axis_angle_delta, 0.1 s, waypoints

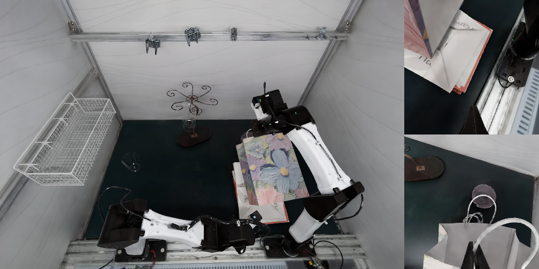R 387 -183 333, 60 4 -80, 23 -97 13, 3. L 53 -113 119, 34 -63 -70, -88 -47 -1, 0. Camera -124 65 890, 65 -2 -76, -2 -100 1

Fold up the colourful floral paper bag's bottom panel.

right position: 0.4 0.0 -4.3; rotation: -0.12 0.84 -0.52 6.0; gripper: 0.0
left position: 0.0 -2.9 0.1; rotation: -0.94 -0.34 -0.01 1.7; gripper: 0.1
